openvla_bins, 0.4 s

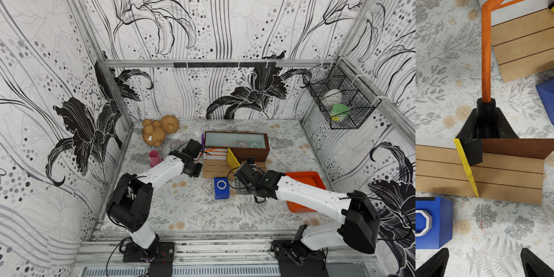R 181 208 848, -2 18 98, 100 -3 2, 85. L -69 155 928, 12 31 94, 94 28 -21, 17. Camera 908, 0 -64 -77

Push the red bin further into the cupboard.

128 128 128 128 128 128 245 119 130 127 128 126 125 0
